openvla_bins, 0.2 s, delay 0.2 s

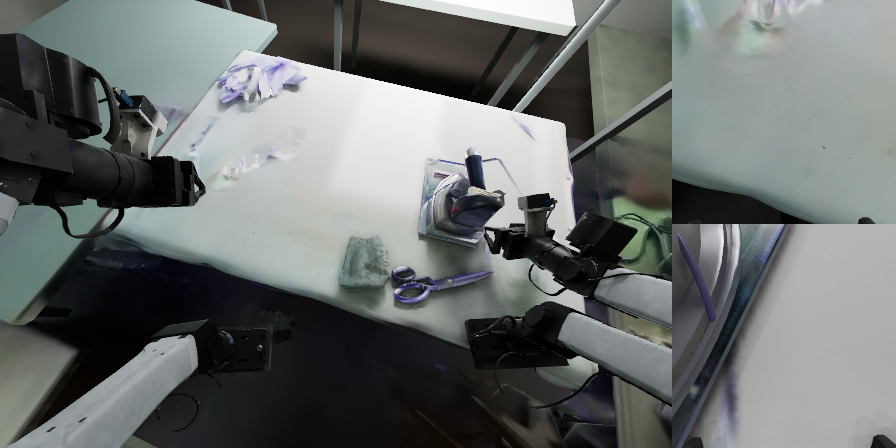R 417 13 598, -14 -38 91, 99 -9 11, 78. L -267 -58 397, -3 -1 100, 100 -4 3, 70. Camera 562, 2 -39 -92

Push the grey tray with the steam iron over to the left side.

127 118 132 130 128 128 215 128 128 128 128 128 128 189
